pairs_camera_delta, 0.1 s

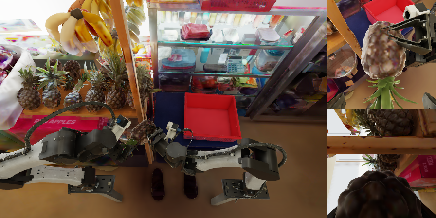R -72 92 767, -67 -61 42, 2 55 84, 78. L -145 120 680, 49 -4 87, 75 52 -40, 92. Camera 1555, 0 -55 -84

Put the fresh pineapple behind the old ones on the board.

R: position x=+0 y=+2 z=+3 rotation rx=-0.1 ry=+0.4 rz=-0.6 grip=-41 | L: position x=+3 y=-1 z=+5 rotation rx=+0.0 ry=+0.1 rz=+0.2 grip=+1
